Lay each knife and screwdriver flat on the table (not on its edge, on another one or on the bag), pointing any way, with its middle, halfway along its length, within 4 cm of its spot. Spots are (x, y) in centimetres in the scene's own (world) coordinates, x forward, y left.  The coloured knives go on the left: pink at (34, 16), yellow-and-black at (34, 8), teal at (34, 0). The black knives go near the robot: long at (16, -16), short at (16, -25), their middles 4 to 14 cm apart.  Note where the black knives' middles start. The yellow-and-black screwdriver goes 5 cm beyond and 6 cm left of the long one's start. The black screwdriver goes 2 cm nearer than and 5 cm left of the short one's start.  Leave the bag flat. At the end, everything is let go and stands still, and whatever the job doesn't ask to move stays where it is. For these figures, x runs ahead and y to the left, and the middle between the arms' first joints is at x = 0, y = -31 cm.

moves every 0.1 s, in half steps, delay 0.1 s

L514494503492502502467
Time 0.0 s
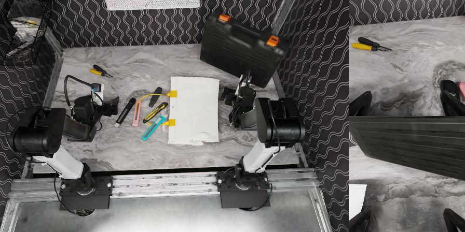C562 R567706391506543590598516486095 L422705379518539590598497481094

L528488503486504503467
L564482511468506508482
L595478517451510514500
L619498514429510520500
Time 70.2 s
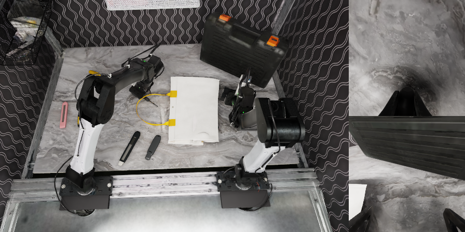C562 R567706391506543590598516486095 L452717392467592523554499584021

L486506491
L486506491498498504516
L488504493498498504516
L490500497500498504512
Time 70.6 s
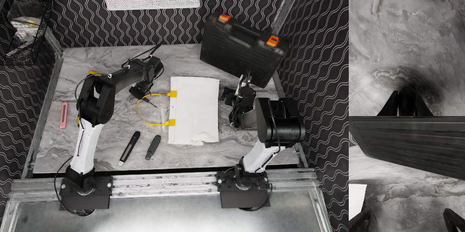C562 R567706391506543590598516486095 L452718391466592522554500584024

L494496500
L498498500
L500498498
hold
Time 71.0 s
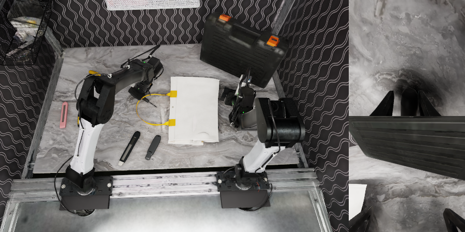C562 R567706391506543590598516486095 L451718391465591522553500585035

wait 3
L500478498
L500460500
L500432504
L499408510
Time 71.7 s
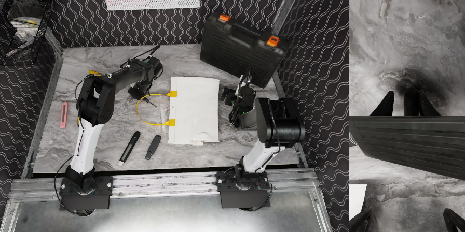C562 R567706391506543590598516486095 L450717390463591520553503585035

L475408523506498496508
L448418531506496496508
L405436553506492494505
L382448574508492494500
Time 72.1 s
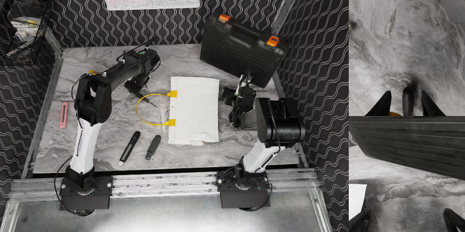C562 R567706391506543590598516486095 L446709394463591519550502587042

L371458588512492493500
L373472592512496493500
L381492594510498493500
L387510596508500490500
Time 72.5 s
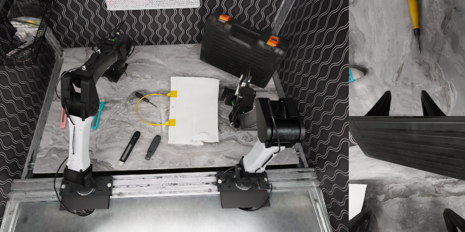C562 R567706391506543590598516486095 L421702406462590520540496592043

L405518587507502490500
L420514574507502490500
L451506552504506492500
L476504537502508492500
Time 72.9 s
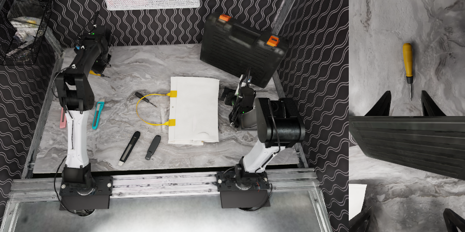C562 R567706391506543590598516486095 L403705418462590522535492593043

L499502520500510494500
L509502512500508494500
L516504509500508494500
L515502511502508494500
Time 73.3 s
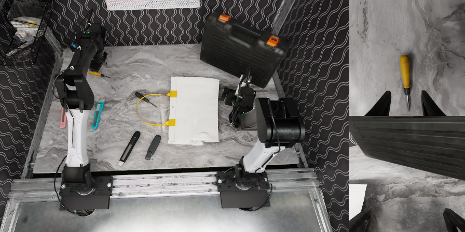C562 R567706391506543590598516486095 L398705421462590522535492593043

L515502513502508494500
L517502513502508494500
L513502513502506494500
L508500508502504496500
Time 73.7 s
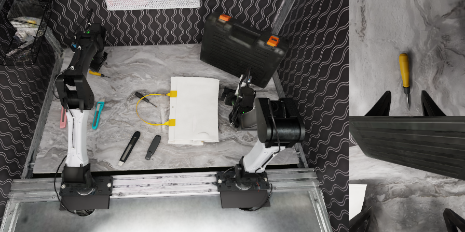C562 R567706391506543590598516486095 L399705422464591522536492593043

L504500506
L502500502
hold
hold
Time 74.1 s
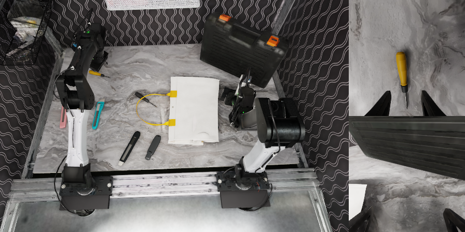C562 R567706391506543590598516486095 L400705422466591523538491592043

hold
L484510505504492494500
L467522510511486487500
L459534514513482483500
L451536516513480483500
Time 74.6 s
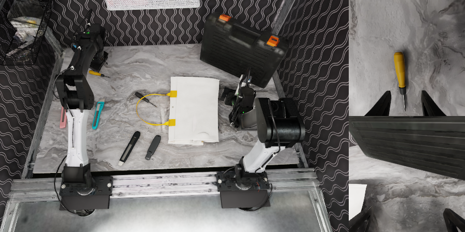C562 R567706391506543590598516486095 L399709423468592523536490593043

L463508522517484489500
L481500525516490493500
L497502516508494494500
L502502508504496496500
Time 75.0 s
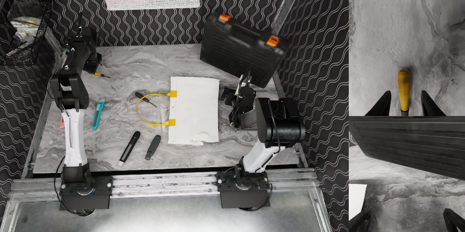C562 R567706391506543590598516486095 L392712425471592525529484594043

L502500504504496498500
hold
hold
hold
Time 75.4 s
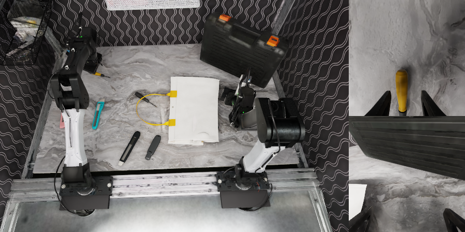C562 R567706391506543590598516486095 L392713425472592526529483594043

hold
hold
L500494500
L500500502
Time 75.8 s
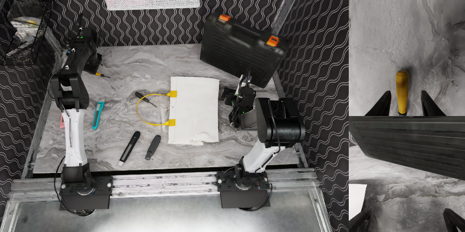C562 R567706391506543590598516486095 L392714425472593525527482595043

L500508502500500498500
L500516500498500500500
L500522500496500500500
L502528498494500500500
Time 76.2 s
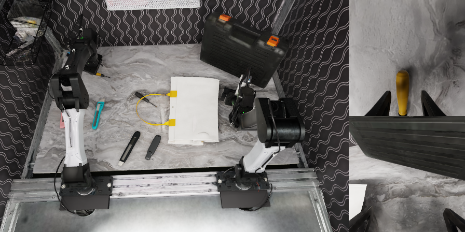C562 R567706391506543590598516486095 L392714425472593525527482595043

L500534496492500500500
L500530496494500500500
L500520498
L500512498
